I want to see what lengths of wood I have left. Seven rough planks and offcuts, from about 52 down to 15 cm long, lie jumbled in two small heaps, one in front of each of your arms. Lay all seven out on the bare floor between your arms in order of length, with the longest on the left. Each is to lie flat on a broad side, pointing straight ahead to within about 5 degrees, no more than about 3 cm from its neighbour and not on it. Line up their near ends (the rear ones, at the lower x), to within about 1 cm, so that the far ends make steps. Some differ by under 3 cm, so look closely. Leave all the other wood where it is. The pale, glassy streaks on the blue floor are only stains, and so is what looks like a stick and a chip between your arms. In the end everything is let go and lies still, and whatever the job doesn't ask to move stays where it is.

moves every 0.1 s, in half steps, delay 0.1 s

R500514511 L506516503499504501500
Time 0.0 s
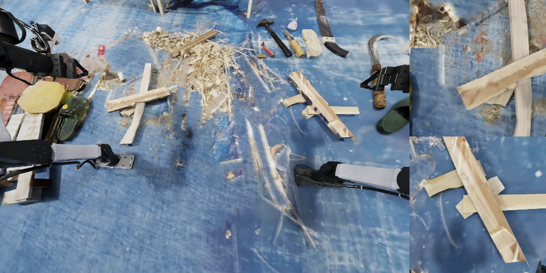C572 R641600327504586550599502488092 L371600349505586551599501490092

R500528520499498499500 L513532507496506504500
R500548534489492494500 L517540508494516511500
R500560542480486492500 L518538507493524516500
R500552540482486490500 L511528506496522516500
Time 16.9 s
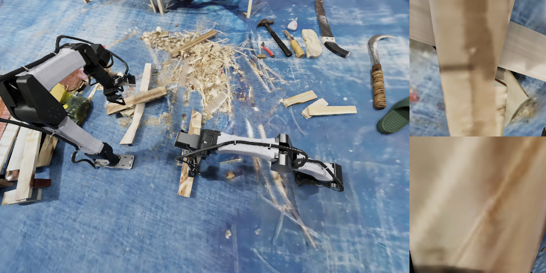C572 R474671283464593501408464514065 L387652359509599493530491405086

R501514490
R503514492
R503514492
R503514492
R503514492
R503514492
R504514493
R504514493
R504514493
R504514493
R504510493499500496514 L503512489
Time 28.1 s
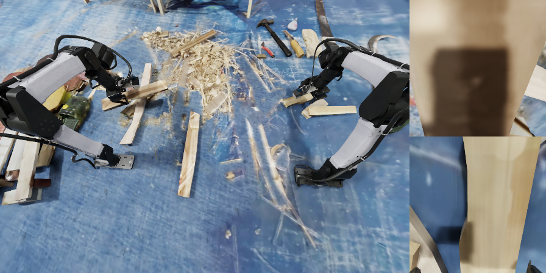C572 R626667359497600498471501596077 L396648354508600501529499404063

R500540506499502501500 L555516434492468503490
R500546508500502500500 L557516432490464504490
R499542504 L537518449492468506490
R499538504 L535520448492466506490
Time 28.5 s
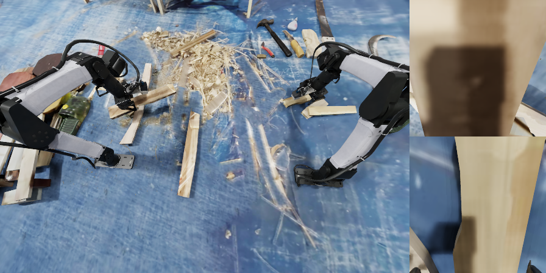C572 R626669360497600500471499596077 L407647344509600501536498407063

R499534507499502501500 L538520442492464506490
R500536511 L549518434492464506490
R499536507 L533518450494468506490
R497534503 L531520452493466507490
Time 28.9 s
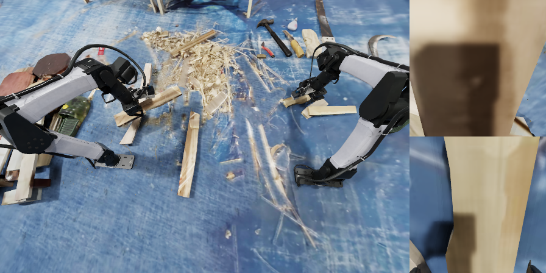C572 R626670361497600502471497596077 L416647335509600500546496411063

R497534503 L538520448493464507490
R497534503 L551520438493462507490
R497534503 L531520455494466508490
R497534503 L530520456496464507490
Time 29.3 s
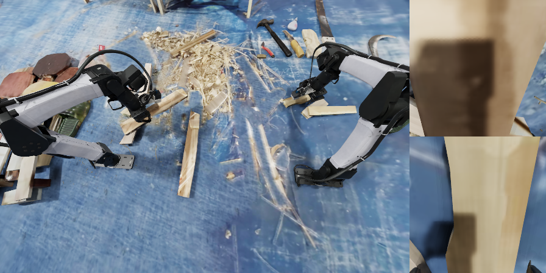C572 R626670361497600502471497596077 L425647327509600499555494417063

R499528501 L537522452497464508490
R497514503 L551522443497464508490
R499502504 L535522462497468508490
R499498504 L537522466497464508490
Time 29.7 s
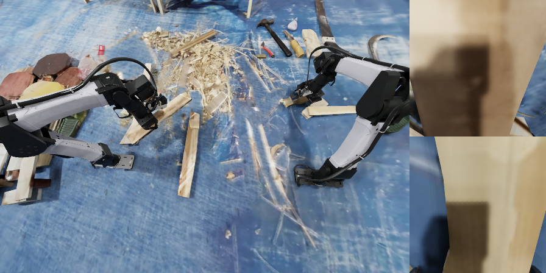C572 R626675361497600499472500596077 L432647317509600498564493423063

L548522463499464507490
R497500503 L562520455500462508490
L548518472501468507490
L547518473501466507490
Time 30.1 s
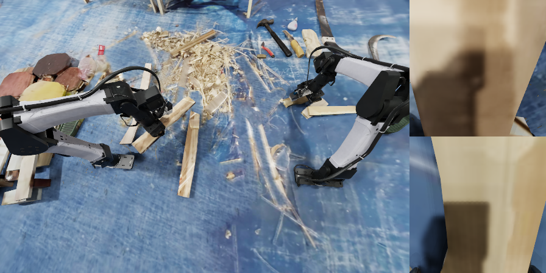C572 R626675361497600500472500596077 L440648309508600497572492431063

L552520467501464507490
L565520458501464507490
L548522472503468508490
R499500501501498501460 L547522473504466507490
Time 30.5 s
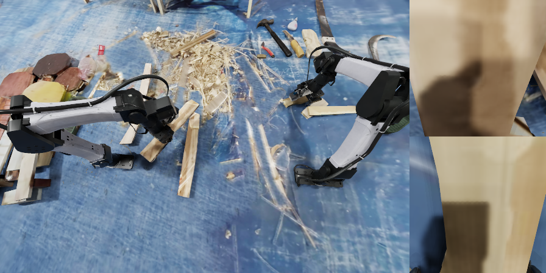C572 R626675361497600500472499596077 L448648301508600496580492440063

R499500501500498500460 L552522467504464507490
R500500500500498500460 L564522456504464507490
R500500497500500500460 L548524472504470507490
R500500497500500500460 L545526472503468508490
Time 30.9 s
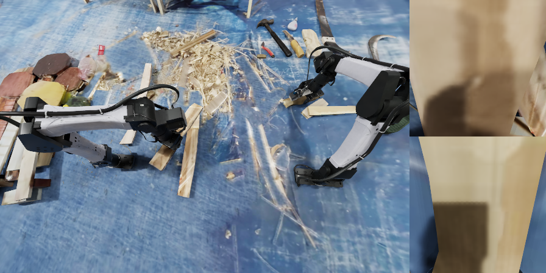C572 R626675362496600500472499596052 L456648293508600496585491449063

R500500497500500500460 L551526469504466507490
L561528456504464510490
L541528467504470510490
L544530470504470510490
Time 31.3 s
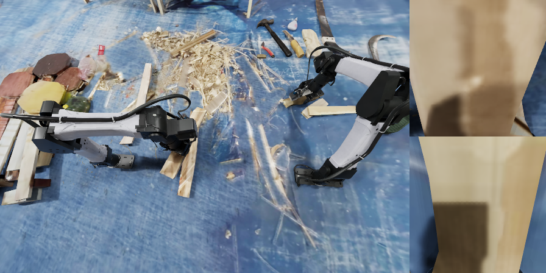C572 R626675362496600500472499596052 L467649285509600496591490460063

L548528466504468510490
L561532456506466508490
L542534469506472508490
R500492500 L541536470507472510490
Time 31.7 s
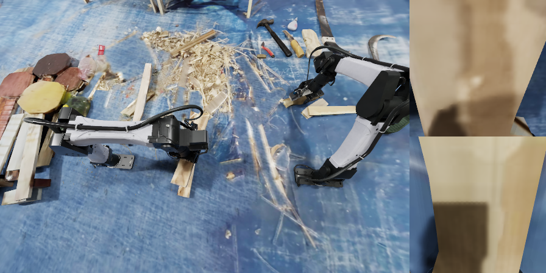C572 R626675362496600500472499596052 L476649276509600495595490471063

R501484504503500500490 L548538469507474510490
R500478508 L559542460507474507490
R500456514507500499490 L554562458507478510490
R501434521510500499490 L545578460508480511490
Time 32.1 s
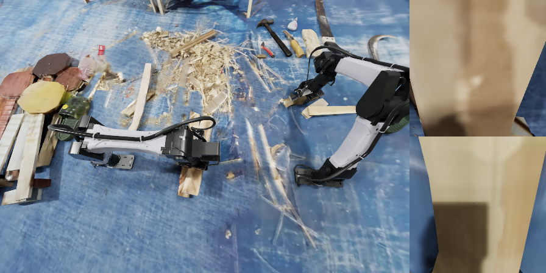C572 R626675362496600500472499596052 L483650270509599495597490479063

R501434527513500499490 L527572479508484511490
R501412533516500499490 L503580494510484516490
R501400524513500499490 L492578506510484516490
R501400527516500499490 L489578508510486516490
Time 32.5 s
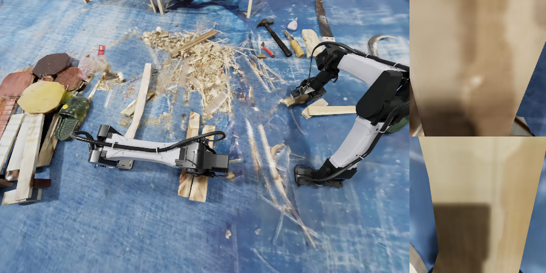C572 R626669361496600498472501596052 L489657263506600495599494485063

R500410517513500499490 L484588510510490516490
R499420504507500499490 L484594510511492514490
R499426501507500499490 L484590510510494513490
R499436510510500499490 L482576510510494513490
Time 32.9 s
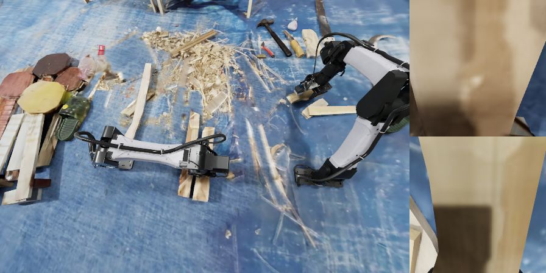C572 R626662361496600496472503596052 L490663263506600495599493488063

R500446514513500499490 L483570508510494513490
R501450516513500499490 L486568508510494513490
R500454514513500499490 L487568510510496513490
R500454514513500499490 L484570510510496513490
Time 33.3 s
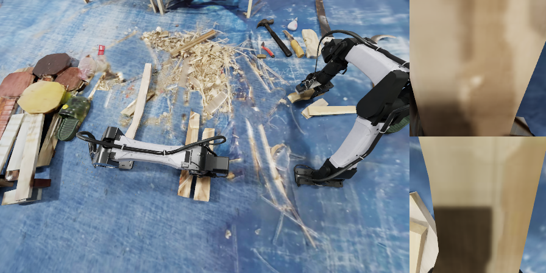C572 R626660360496600495472504596052 L490666263507600495599493489063

R500454514513500499490 L487570510510496510490
R500460511513500499490 L489566508508496508490
R500472508508500500490 L487562510510496510490
R500490503 L483558508510496513490
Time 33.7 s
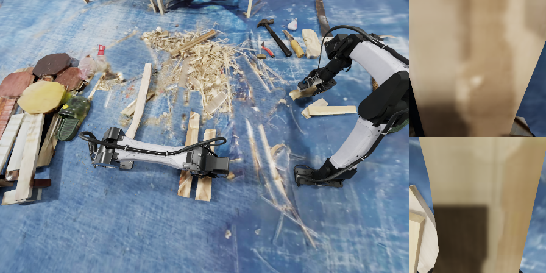C572 R626655362496600500472499596052 L492669263509599495599491489063

L482556510510496513490
R499506499 L482556510510496513490
R499506499 L482554510510496513490
R499506499 L482554510510496513490
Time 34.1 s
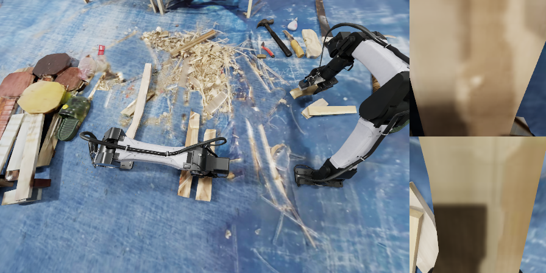C572 R626654362496600502472498596052 L492670263509600495599491489063

R499506499 L482546510508496511490
R499506499 L490526507506498506490
R499506499 L496506504
R499506499 L497504503
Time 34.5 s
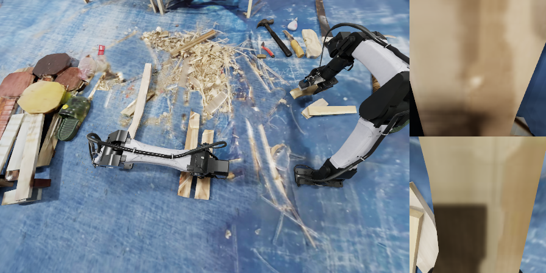C572 R626654362496600501472498596052 L490675264504600499599496490063

R499506499 L499504501
R500506497 L499502501
R501506499 L499502501
R499506499 L497504503
R499506499
R499506499 L499502501
R501504499 L499502501
R501504499
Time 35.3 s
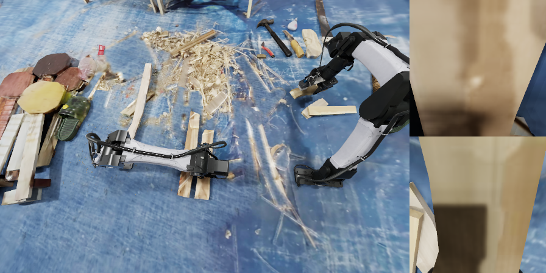C572 R626654362496600502472498596052 L490675264504600499599496490063

R501504499 L499504501
R489504483 L499500501501498501514
R477502469 L499496501501498501508
R463496446499508499490 L499496501501498501506
R449474441507514499490 L501494499
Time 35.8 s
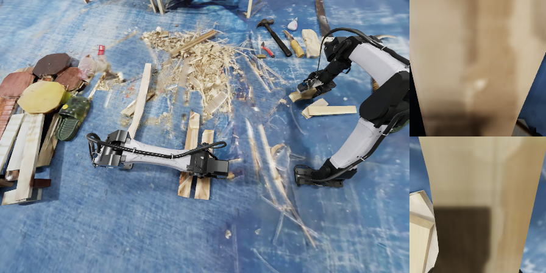C572 R625658358496600496473503596052 L490675264504600500600496492072

R443460441511518497490 L500494497
R445462439511526497490 L506486494496504499500
R448474436507536499490 L510476493496504496500
R453482442507536499490 L514472494496504496500
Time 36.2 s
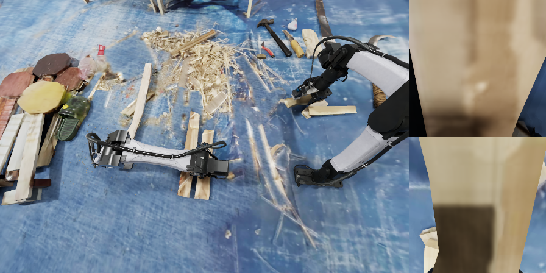C572 R616655347496600497480502598052 L490675264504600501600496492071

R453482442507542499490 L521452493496504493500
R450482439507544499490 L528434492496504490500
R459482448507540499490 L531434492496504487500
R459484448507542499490 L527424493496504490500
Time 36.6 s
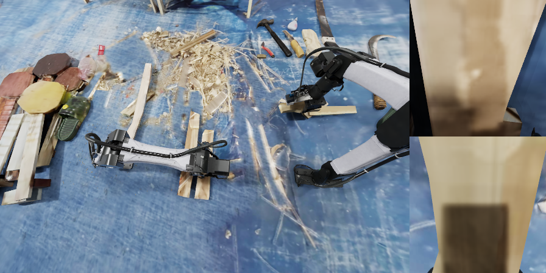C572 R608654337497600498498502600052 L491671264505600501600495492071

R458486443507546499490 L520410494496504493500
R460486449507540499490 L524414493496504490500
R463486455507540499490 L506422506497504494500
R465488456507540499490 L482426518497504500500
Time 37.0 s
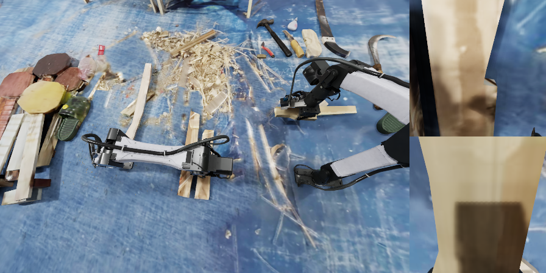C572 R601653328497600498516502599052 L492661264506600501600494493071

R462492451507540499490 L472418528497504503500
R473490465507532499490 L487422524496506496500
R475490466507532499490 L487420538496506487500
R473492462507534499490 L473422550497508489500
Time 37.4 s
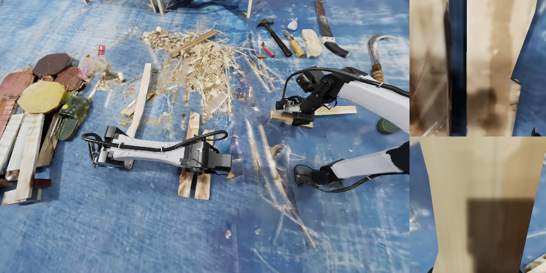C572 R596652321498600499532502595052 L486656267497600502600503494071

R466492449507536499490 L453420561497508492500
R476492465507530499490 L466432548497508492500
R476492465507532499490 L459444550497508494500
R475494458506536497490 L451454552499510496500
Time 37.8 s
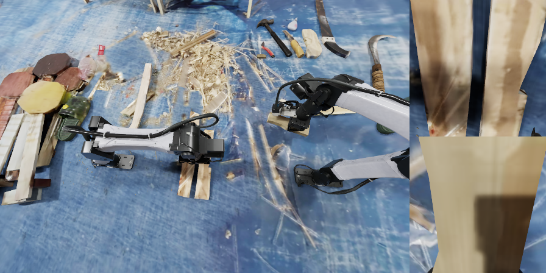C572 R590652314498600500544501590052 L481650275498600502600502495071

R467494448506538497490 L442454564499510496500
R479494465507532499490 L462450550499510493500
R479494465507534499490 L466450548499510490500
R476496459504536499490 L458456551499510493500
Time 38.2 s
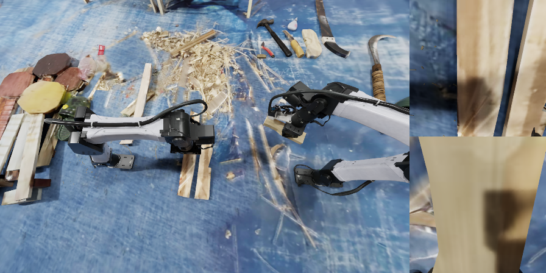C572 R585652307498600501557500582052 L472648284495600502600505495071

R469496449504538499490 L446458562499510496500
R480496463506532497490 L465458550500510492500
R482496462506534497490 L463458548500512492500
R477496458507536499490 L455460551500512494500
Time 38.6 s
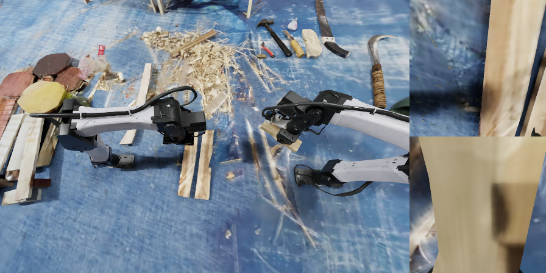C572 R579652300499600501567500574052 L464646293493600502600508496071

R470496448506538500490 L445460564500510494500
R482496465506532500490 L460462548501510493500
R480496466506534500490 L460462548501510493500
R476496459506536500490 L455466551500512494500
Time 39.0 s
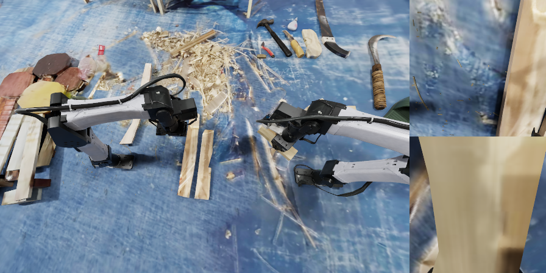C572 R575652294500600501576500565052 L458645301491600503600509497071

R469498449506538500490 L445466564500510497500
R480498466506532500490 L459464547501510496500
R479498467506534500490 L458466545501512496500
R472498463504536499490 L449468548501512496500
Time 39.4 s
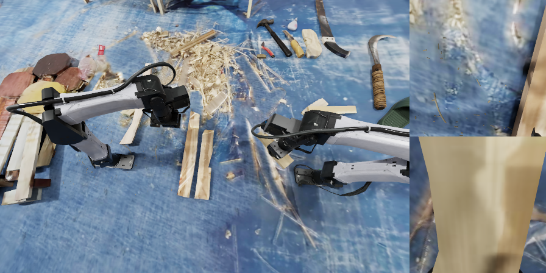C572 R570652285500600501585499552052 L450644311490599503599510497071

R462498453504538499490 L438468562500510497500
R470498470506532500490 L455466545501512496500
R465494470507534501490 L456468544501514496500
R458492466507536504490 L449470548501514499500
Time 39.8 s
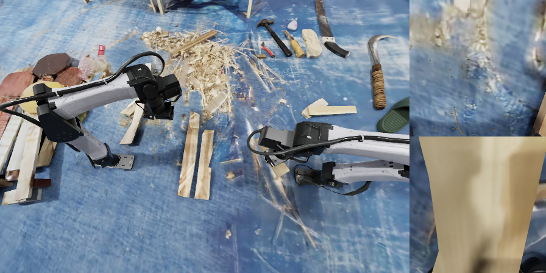C572 R567653277503600501592497540052 L443643320488599504599512497071

R449492458507538504490 L438470559501510499500
R462492473507532504490 L452470545503512497500
R460492472507532504490 L452472542503512497500
R456492467507534504490 L451472547503514497500
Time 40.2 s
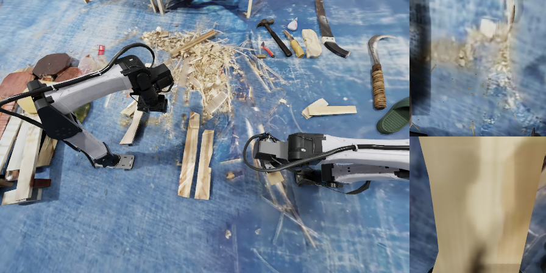C572 R562653270504600501596496526052 L435643328486599504599514498071

R449494458507536504490 L441472559503510497500
R460494472507530504490 L455472545503512497500
R458496469507530504490 L458472545503512497500
R452498463507530504490 L455474551504514499500
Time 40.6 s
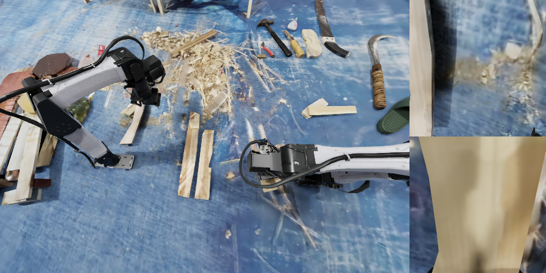C572 R557653263505600502599494513052 L426642337484599504599516498071

R446502452507530504490 L446474565506512497500
R459500467506524506490 L460474551506512497500
R463510472506520506490 L463478554506512497500
R463518469506516503490 L463482562504512496500
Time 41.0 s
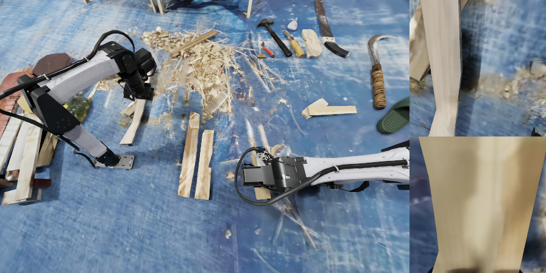C572 R553655256507600502600493503052 L418642343481598503598519498071

R460526460507512501490 L456484572506510497500
R475542472506514500490 L452498574506512497500
R483548486506516500490 L458506568506514497500
R496542496507514499490 L467504552503514497500
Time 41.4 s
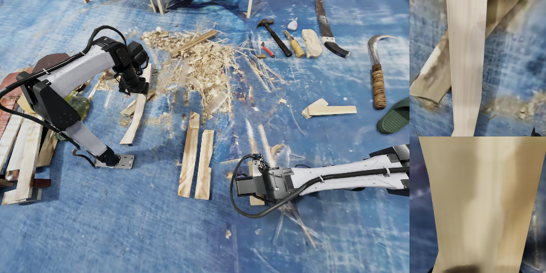C572 R549660250508600503600492497052 L410643352481598505598519499071

R506548500507510496490 L477516531499512499500
R503546500506506500490 L487524521500512497500
R500544503 L490530513497510497500
R504532504 L490520504496510499500
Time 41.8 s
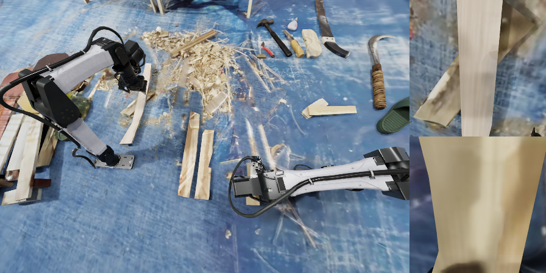C572 R547667249507600502599493490052 L406648359482598508598519497071

R503528503 L493514504497508497500
R500526503 L496512504500508497500
R500526503504500501490 L496512504500506497500
R500526503 L496510504497506497500
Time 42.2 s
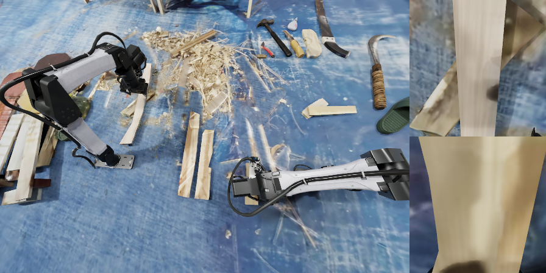C572 R547670249507600502599493489052 L405652359481598507598519496071

R503520503 L497502506499506496500
R499518501504500501490 L496504507500506497500
R496520501504500504490 L497506506497506497500
R494520503 L496504504497506497500
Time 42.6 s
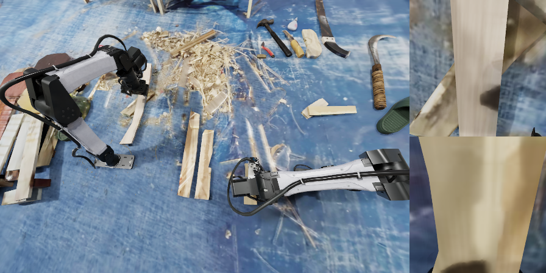C572 R546672249505600502599495489052 L405654359481598507598519496071

R500516503 L497500506499506496500
R503512503 L499496504500506497500
R503510503 L500494506500508497500
R503508503 L500492506500508497500
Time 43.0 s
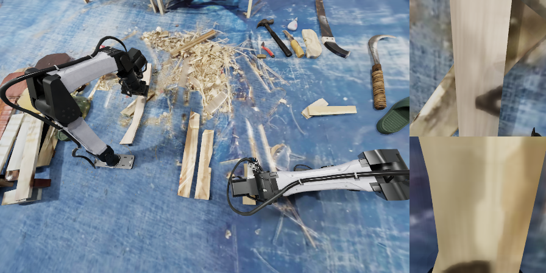C572 R545674249504600502599496489052 L404656359481598507598519496071

R503508503 L500492506499508496500
R503508503 L500492506500506497500
R501506504 L503492506
R501504504 L506492503
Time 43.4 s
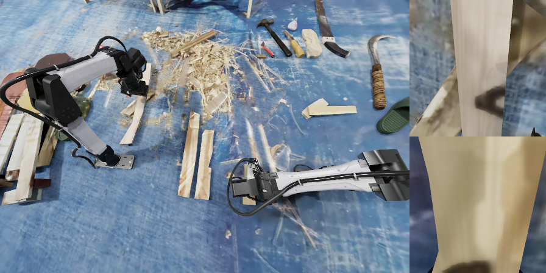C572 R546674249504600503599496489052 L403656359481598507598519494071

R501504504 L506492503
R501504504 L506492503
R501504504 L506492503
R501504504 L504492504
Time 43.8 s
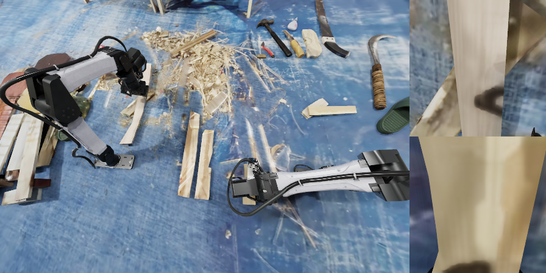C572 R546674249504600503599496489052 L404656360482598507598519492071

R501504504 L503494503
R501504504 L501496501
R501504504
R501504504
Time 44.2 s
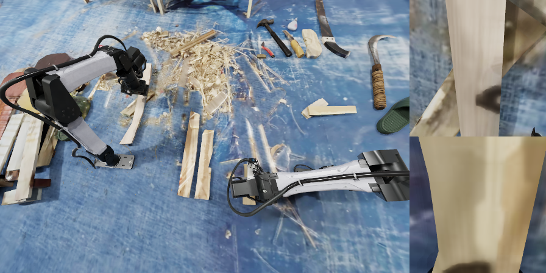C572 R546674249504600503599496489052 L404655360483598507598518493071

R503502503503498500514 L494510497497498500500
R501500504503500500514 L490524496496496501500
R501500504503500500512 L484544490493496501500
R499492499 L482564487490496504500
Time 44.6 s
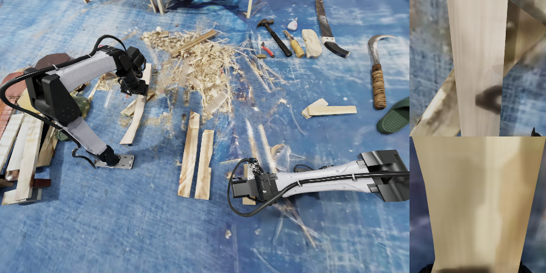C572 R546675249504600505599496490064 L404655361483598508598517493071

R492480497497500503500 L482572484490498504500
R484470496497500506500 L484570490492500503500
R475446494494500508500 L489556494494500503500
R466424492493500513500 L492544497494502503500
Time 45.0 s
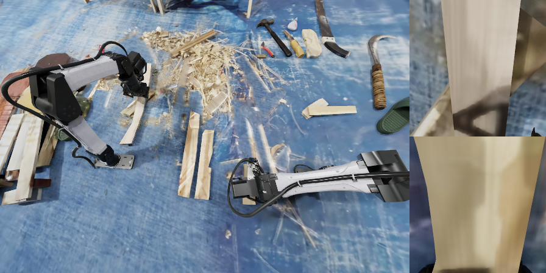C572 R546675250504600506599496490064 L403662362484598508598517495071

R462400490493500516500 L492536492494502503500
R467384493493500516500 L492532486493502504500
R470392493493500516500 L490530484490500504500
R486398506493504516500 L490528484492500503500
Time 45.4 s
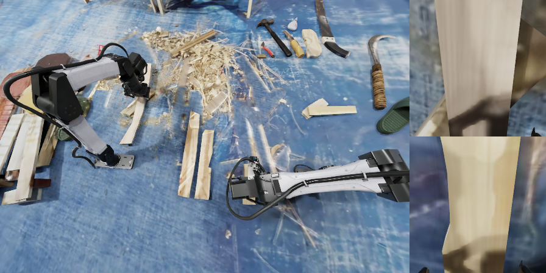C572 R545666250507600507599494490064 L403664363484598510599516495071

R508402523493506510500 L492528486492500503500
R523398534494508508500 L492526486492502503500
R507410530494508514500 L493522487493502504500
R511428540494510517500 L496514490
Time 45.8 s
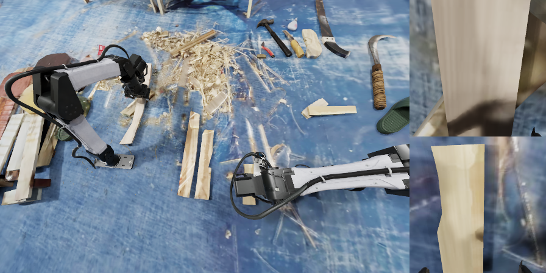C572 R549656253509599507599492487064 L402666362483598507598517495071

R524442552494514514500 L499508496
R542446565496518510500
R541456549496514507500
R544466547497514508500
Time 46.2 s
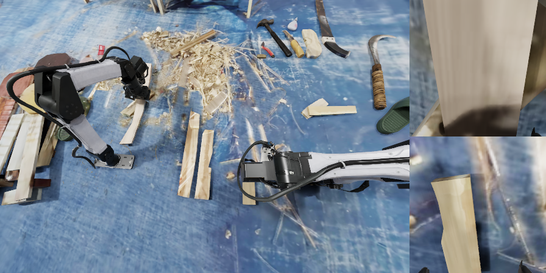C572 R553650261506600507598496478064 L402667361483598506598517494071

R550470552497518508500
R558470564497524508500
R541470547499518510500
R547472544497516508500 L500500500500500500460
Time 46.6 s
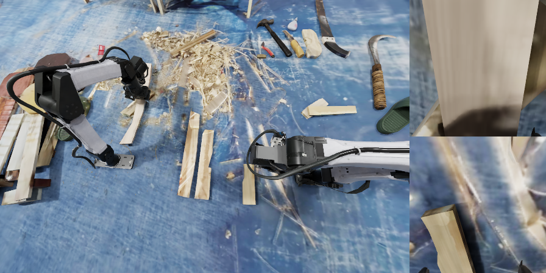C572 R561648270506600507594497467064 L402667361483598506598517494071

R554474548497518508500 L500500500500500500460
R564474558497522508500 L500500500500500500460
R547474541499516510500 L499500501500500500460
R547476538500514508500 L499500501500500500460
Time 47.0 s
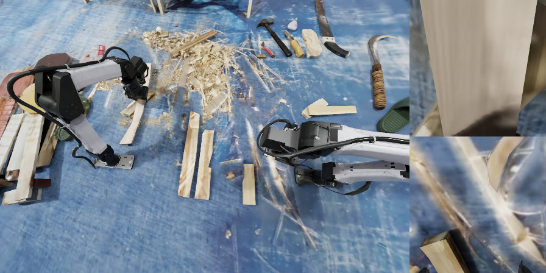C572 R568647278505600507590498457064 L402667361483598506598517494045

R554478542499518507500 L500500500500500500460
R565478554500522508500
R550478538500514508500
R550478535500514508500
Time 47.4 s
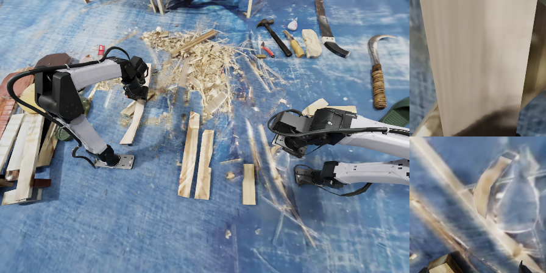C572 R578646287505600507583500444064 L402667361483598506598517494045

R557480540499516510500
R568480548499520510500
R548480531499512510500
R547482527499512510500 L501492504503500500490
